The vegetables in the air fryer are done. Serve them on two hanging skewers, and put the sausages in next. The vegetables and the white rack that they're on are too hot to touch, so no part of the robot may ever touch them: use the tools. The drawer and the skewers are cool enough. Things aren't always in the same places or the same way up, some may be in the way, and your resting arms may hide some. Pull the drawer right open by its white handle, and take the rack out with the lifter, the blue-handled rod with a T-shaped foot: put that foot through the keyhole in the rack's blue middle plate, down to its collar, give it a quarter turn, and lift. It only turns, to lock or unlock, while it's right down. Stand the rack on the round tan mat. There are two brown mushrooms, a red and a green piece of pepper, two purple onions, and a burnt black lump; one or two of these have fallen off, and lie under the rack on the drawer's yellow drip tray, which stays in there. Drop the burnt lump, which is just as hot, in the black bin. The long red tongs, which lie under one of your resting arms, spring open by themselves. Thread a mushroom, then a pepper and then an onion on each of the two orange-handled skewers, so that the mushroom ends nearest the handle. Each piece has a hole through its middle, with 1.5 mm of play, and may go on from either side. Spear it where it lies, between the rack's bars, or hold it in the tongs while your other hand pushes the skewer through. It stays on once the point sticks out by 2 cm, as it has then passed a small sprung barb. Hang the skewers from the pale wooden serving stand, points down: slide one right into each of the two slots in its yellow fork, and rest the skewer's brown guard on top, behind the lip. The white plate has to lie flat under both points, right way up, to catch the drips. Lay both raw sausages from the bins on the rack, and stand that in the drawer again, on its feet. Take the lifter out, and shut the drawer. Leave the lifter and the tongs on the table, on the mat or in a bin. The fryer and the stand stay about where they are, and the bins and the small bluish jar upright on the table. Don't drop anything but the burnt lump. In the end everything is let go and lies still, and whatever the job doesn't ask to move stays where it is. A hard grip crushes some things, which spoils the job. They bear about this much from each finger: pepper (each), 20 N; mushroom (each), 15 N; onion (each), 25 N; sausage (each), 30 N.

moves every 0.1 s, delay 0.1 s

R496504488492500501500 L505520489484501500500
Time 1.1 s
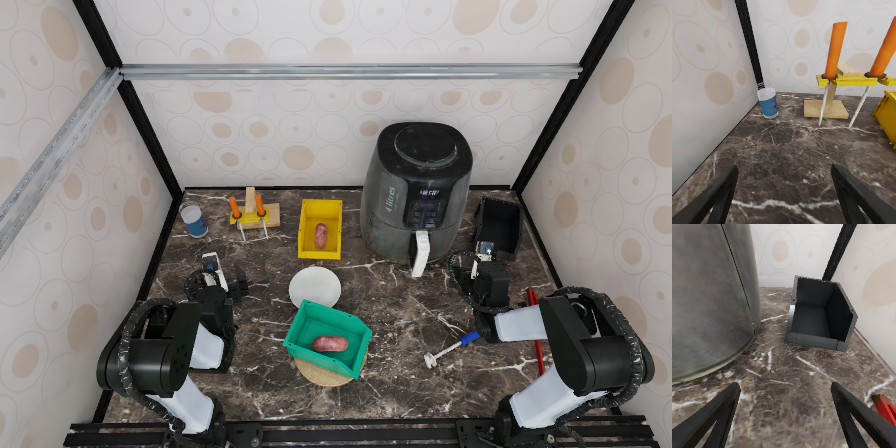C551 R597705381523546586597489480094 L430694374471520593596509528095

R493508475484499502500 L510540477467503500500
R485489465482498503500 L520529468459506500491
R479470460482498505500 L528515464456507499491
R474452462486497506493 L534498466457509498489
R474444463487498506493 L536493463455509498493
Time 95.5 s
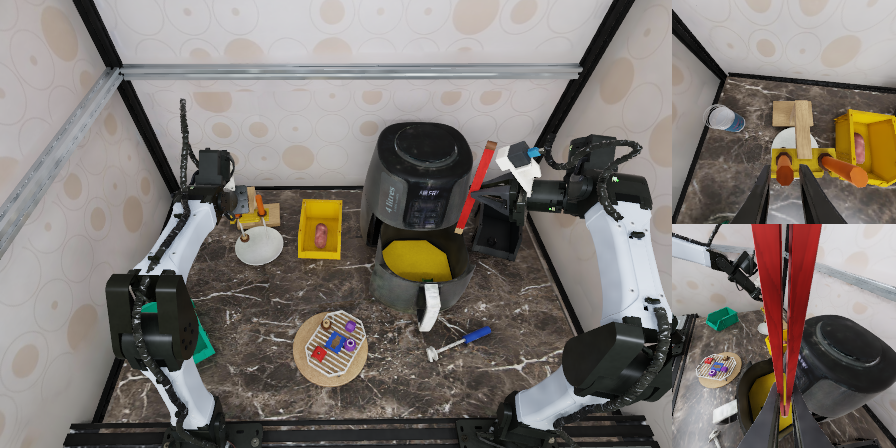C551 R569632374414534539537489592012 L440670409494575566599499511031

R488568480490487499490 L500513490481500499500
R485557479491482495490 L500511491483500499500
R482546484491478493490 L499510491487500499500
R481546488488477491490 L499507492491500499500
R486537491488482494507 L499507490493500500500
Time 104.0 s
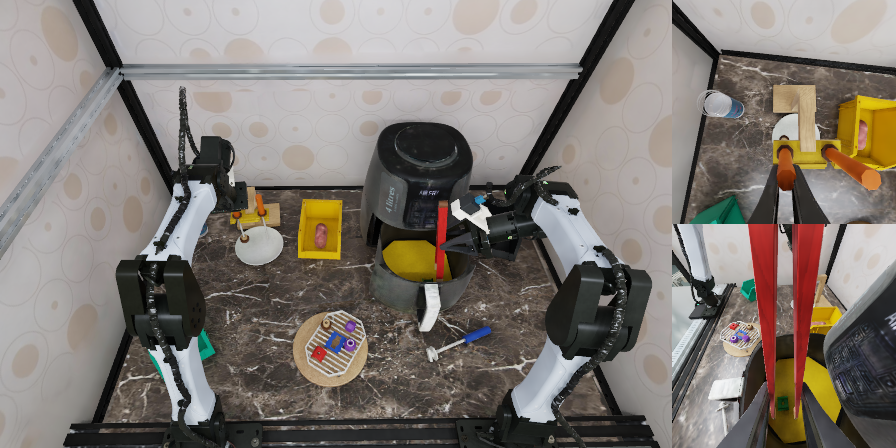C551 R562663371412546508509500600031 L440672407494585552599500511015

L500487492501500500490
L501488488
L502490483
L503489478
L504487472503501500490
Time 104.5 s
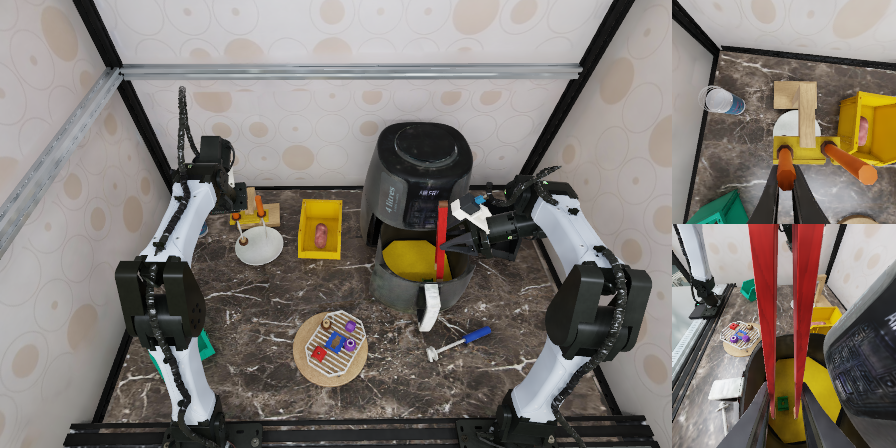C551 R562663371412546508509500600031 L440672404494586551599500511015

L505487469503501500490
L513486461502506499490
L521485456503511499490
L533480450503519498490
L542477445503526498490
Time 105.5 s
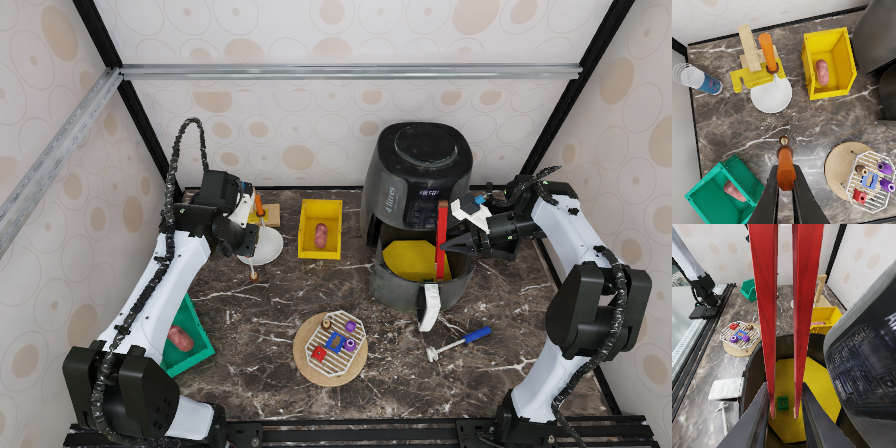C551 R562663371412546508509500600031 L458663368511586549596503473015

L544488438499530496490
L543488438499530496490
L543489438499530496490
L542489438499529497490
L541490439498528497490
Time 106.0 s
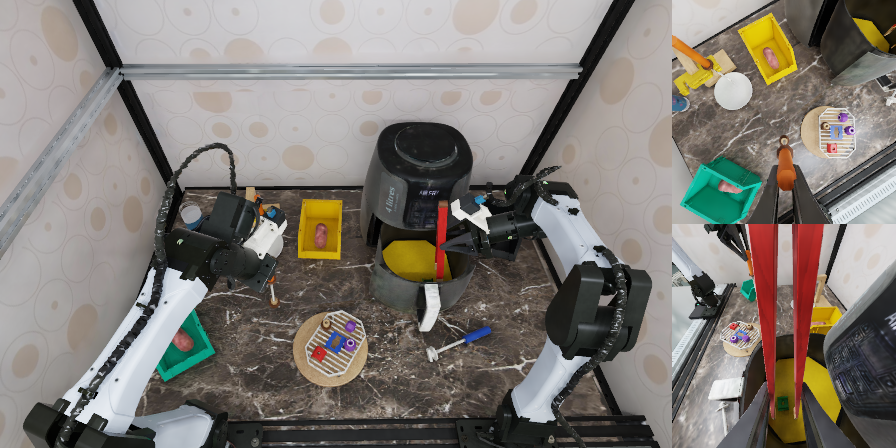C551 R562663371412546508509500600031 L473658347527586542581503442015

L541489440498528496490
L540488443499527496490
L535489453501523494490
L530489463503519493490
L518499476502512493490
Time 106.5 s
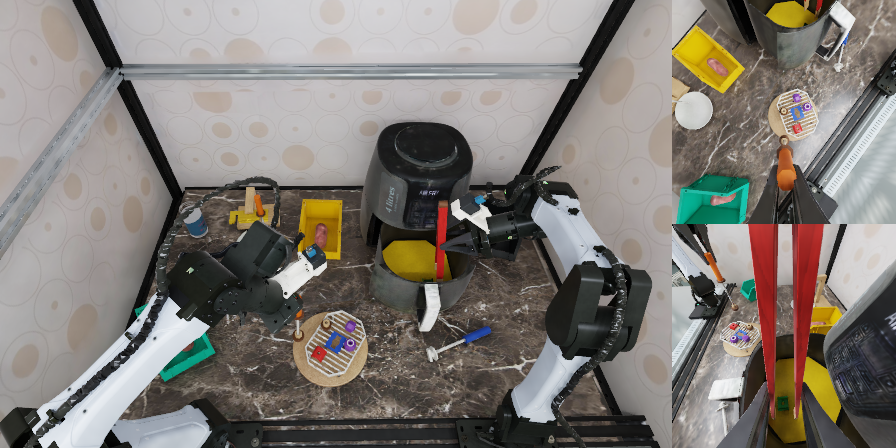C551 R562663371412546508509500600031 L488656328539587530558503419015

L511512482500508495490
L506513489499505496490
L507505493500504495490
L509495497502503493490
L509495497502503493490
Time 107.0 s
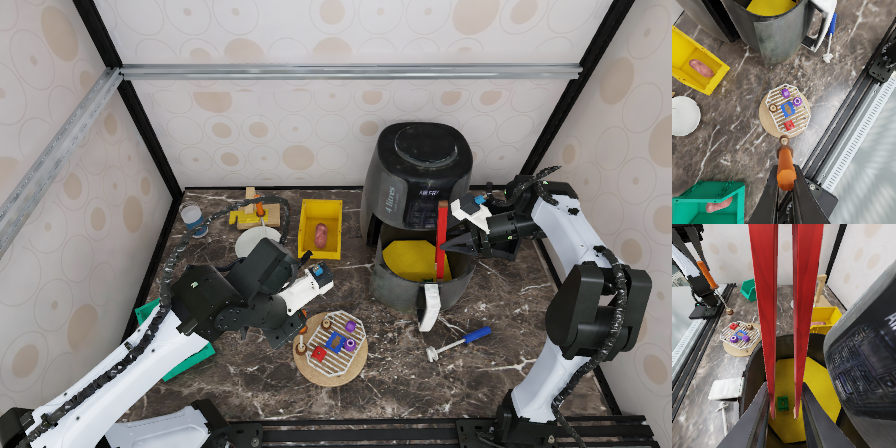C551 R562663371412546508509500600031 L489660324539588527554502416015

L508495496501503493490
L508495496501503494490
L507496495501503494490
L506497497500502496490
L504499498
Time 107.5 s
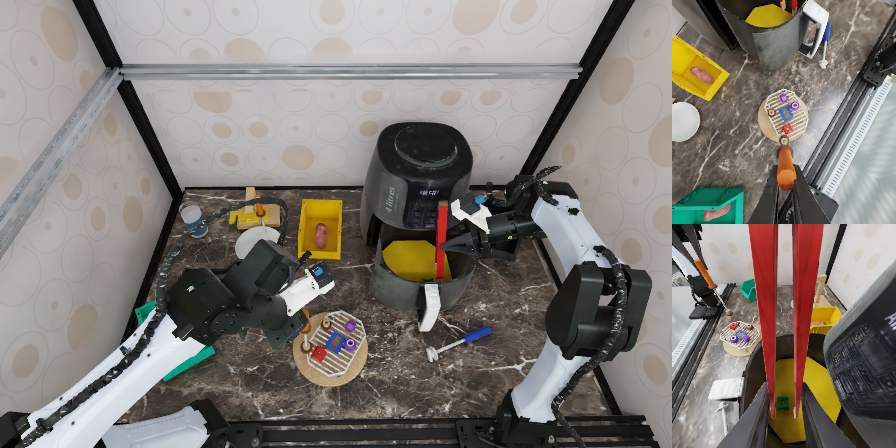C551 R562663371412546508509500600031 L490659323544585528553501415015

L502499500
L501500500
hold
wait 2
L507502504501500499490
L514504507
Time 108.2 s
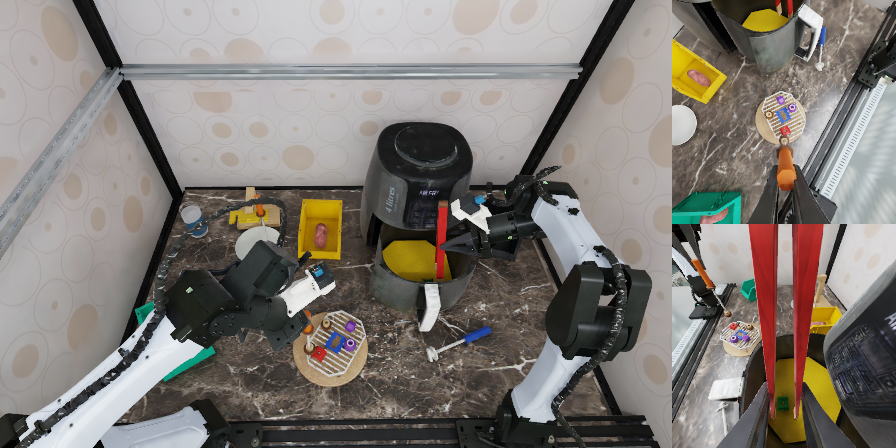C551 R562663371412546508509500600031 L491658323545585528552500415015

L516508508
L515512508501500500490
L507514505501500501490
L501515503501500501490
L498510503
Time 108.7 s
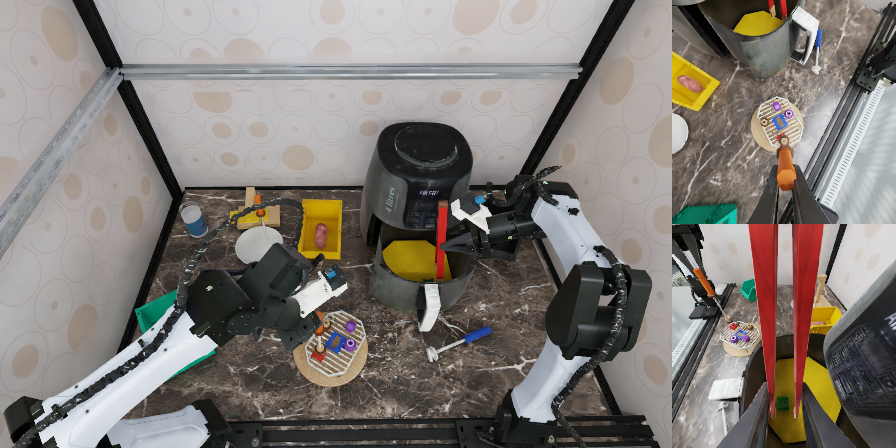C551 R562663371412546508509500600031 L496663324546585526550499413015

L498505503
L498499503
L498499503
L497499502
L497500502
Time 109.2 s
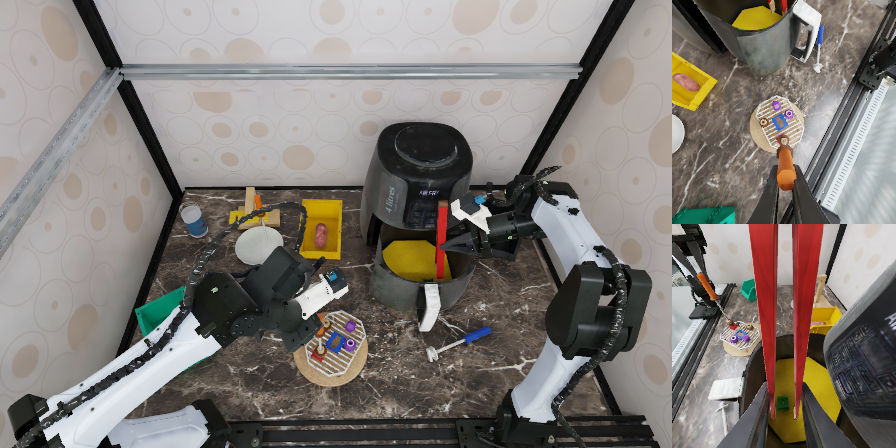C551 R562663371412546508509500600031 L496664324546585526550499413015

L497500502
L497500501
L498500501
hold
hold
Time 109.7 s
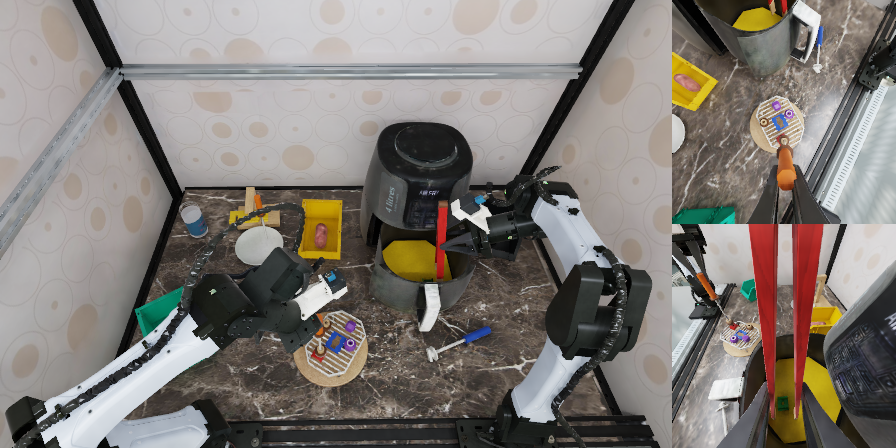C551 R562663371412546508509500600031 L496664324547585526550499413015

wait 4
L500501501
L500501501500499500490
L499501501
L499501502
L499501502
L499501502
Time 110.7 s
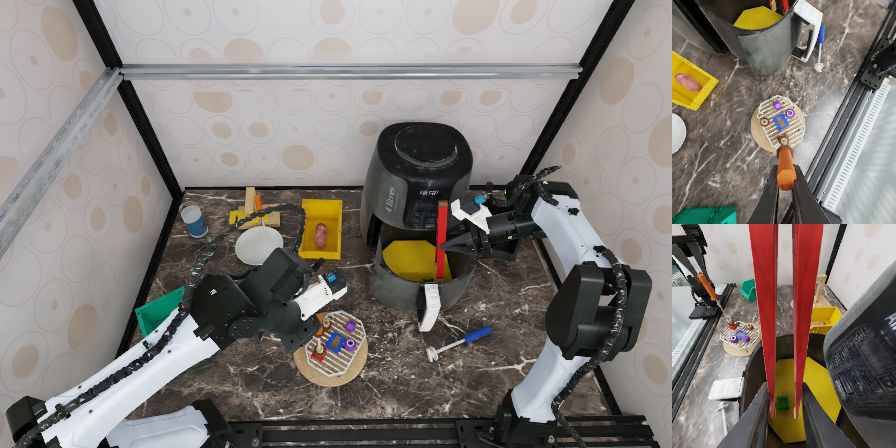C551 R562663371412546508509500600031 L496665324546585526550500413015

L498501502
L498501502
L498500502
hold
hold
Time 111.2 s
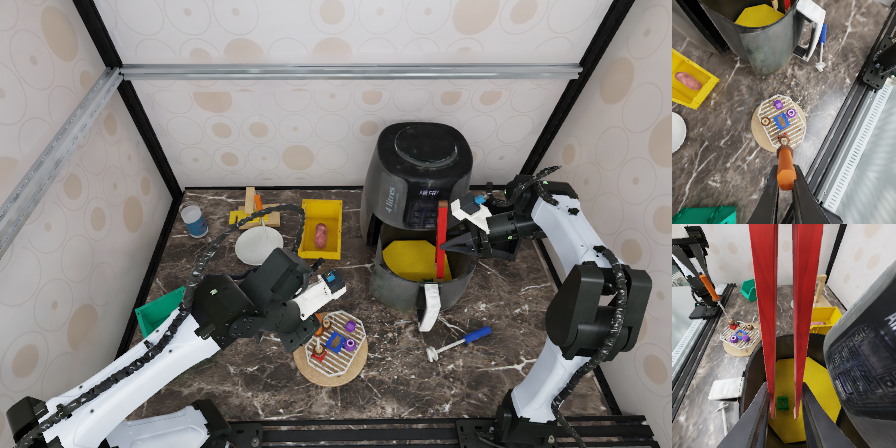C551 R562663371412546508509500600031 L495665325546585527551500414015

hold
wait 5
L501501500
L502503500
L501505500
L501506500
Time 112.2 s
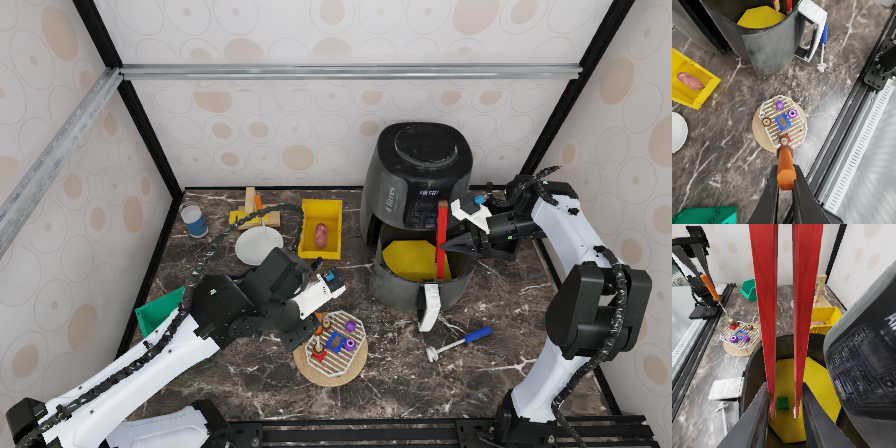C551 R562663371412546508509500600031 L495666325546585527551500414015

L501506500
L501505500
L501505500
L501506499
L501507499
